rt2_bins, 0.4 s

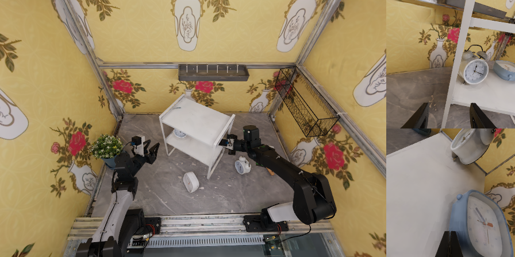R 348 -92 190, 43 79 -44, 83 -15 54, 0. L 315 240 242, 89 -45 -7, -44 -89 14, 50. Camera -130 61 894, 64 -2 -77, -2 -100 1

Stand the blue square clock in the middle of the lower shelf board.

0 139 126 127 128 128 128 255 128 128 128 128 128 128 116
